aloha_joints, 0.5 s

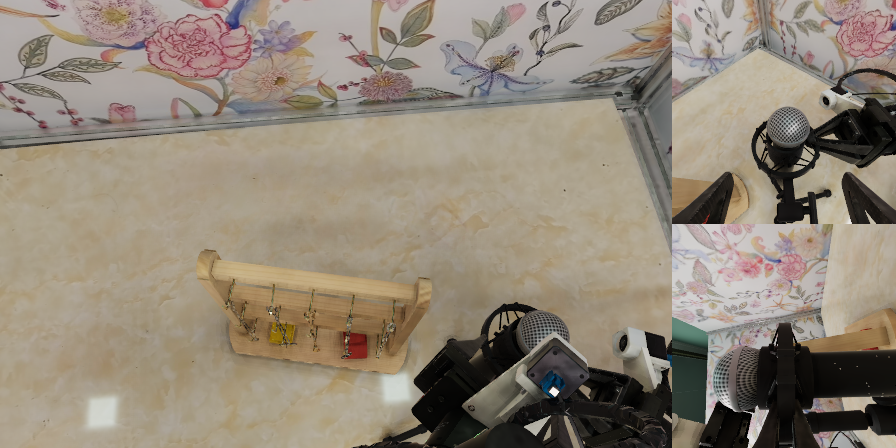R joints -20 88 8 86 -65 108, 291 -247 171, 70 71 4, -13 18 -97, 9. L joints -63 107 95 -21 -10 -7, 279 -168 257, 54 -65 -54, -77 -64 0, 83. Camera 233 -2 766, 39 -3 -92, -9 -100 -1
[-1.095, 1.861, 1.652, -0.370, -0.175, -0.122, 0.89, -0.352, 1.533, 0.134, 1.502, -1.140, 1.894, 0.10]

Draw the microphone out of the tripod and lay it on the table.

[-1.089, 1.876, 1.671, -0.384, -0.167, -0.113, 0.88, -0.349, 1.526, 0.103, 1.528, -1.148, 1.906, 0.00]
